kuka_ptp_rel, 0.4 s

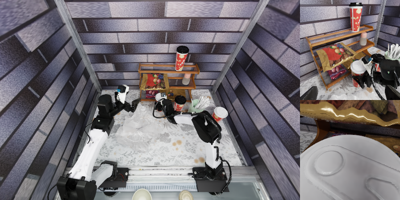R joints 36 119 71 26 20 8, 500 -24 122, 91 22 -37, 23 -97 0, 90. L joints -8 61 58 -6 29 3, 340 168 371, 78 -61 -13, -62 -79 0, 95. Camera -125 69 899, 64 0 -77, 0 -100 0

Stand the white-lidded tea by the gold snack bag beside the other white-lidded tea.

R: PTP_REL {A1 -0.02, A2 0.02, A3 0.19, A4 -0.14, A5 0.05, A6 0.02}
R: GRIP(81.6)
L: GRIP(94.6)
